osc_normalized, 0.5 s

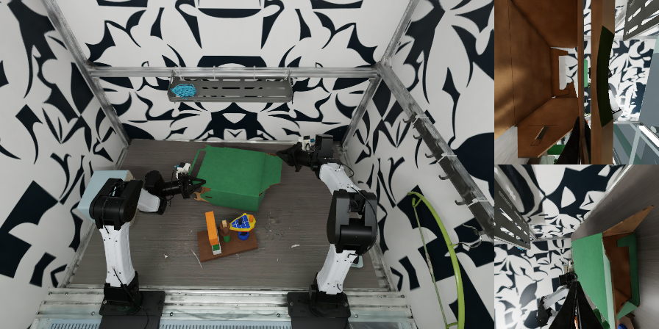R 492 -193 219, 51 79 -35, -16 -31 -94, 0. L 412 113 126, 23 -97 0, 1 0 100, 2. Camera -114 -63 914, 62 0 -78, 1 -100 1

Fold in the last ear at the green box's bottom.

[0.360, -0.109, 0.026, 0.063, -0.018, -0.014, 1.00, 0.000, 0.000, 0.000, 0.000, 0.000, 0.000, 1.00]
